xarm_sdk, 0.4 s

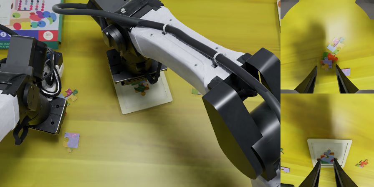R 301 19 35, 1 1 -100, 27 -96 -1, 29. L 220 197 22, 11 -4 -99, -25 -97 1, 45. Camera 1 0 853, 31 1 -95, 0 -100 -2
right.set_servo_cartesian([300.9, 19.3, 34.6, -179.6, -1.0, 15.9])
right.set_gripper_position(264)
left.set_servo_cartesian([220.5, 197.3, 22.0, 179.2, -6.8, -14.6])
left.set_gripper_position(417)

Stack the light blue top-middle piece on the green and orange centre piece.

right.set_servo_cartesian([291.9, 12.5, 21.9, -180.6, 0.8, 16.4])
right.set_gripper_position(215)
left.set_servo_cartesian([216.6, 198.0, 11.5, 179.2, -5.2, -14.0])
left.set_gripper_position(423)
